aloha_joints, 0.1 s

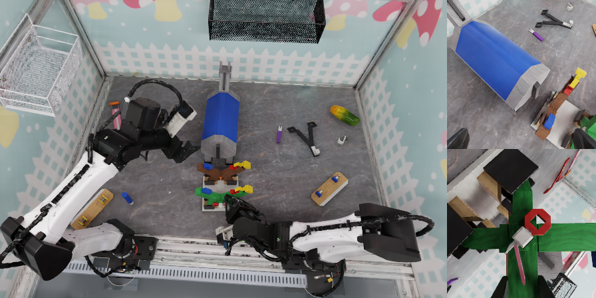R joints 85 71 20 17 47 -101, 148 -29 107, 78 49 -39, -7 68 73, 24. L joints -28 66 68 -43 15 15, 272 107 270, 51 -58 -64, -76 -65 -1, 90. Camera -145 -12 944, 49 2 -87, 6 -100 1
[-0.494, 1.149, 1.183, -0.754, 0.269, 0.260, 0.97, 1.482, 1.234, 0.342, 0.289, 0.820, -1.761, 0.25]

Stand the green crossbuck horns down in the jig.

[-0.494, 1.149, 1.183, -0.754, 0.269, 0.260, 0.97, 1.485, 1.273, 0.322, 0.340, 0.822, -1.758, 0.00]
